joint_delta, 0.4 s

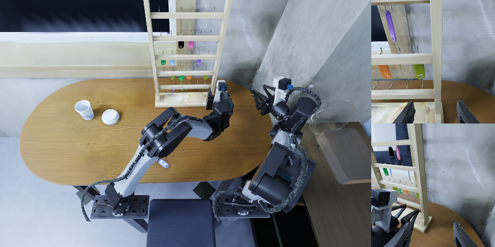R joints -34 75 36 38 -62 0, 360 -295 266, 88 47 -1, 47 -88 -2, 52. L joints -53 134 85 48 -56 0, 456 -153 161, 100 4 -1, 4 -100 -2, 52. Camera -172 5 835, 55 -3 -83, -1 -100 2

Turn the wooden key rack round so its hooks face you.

R500500500500500500499 L535570608462529495499
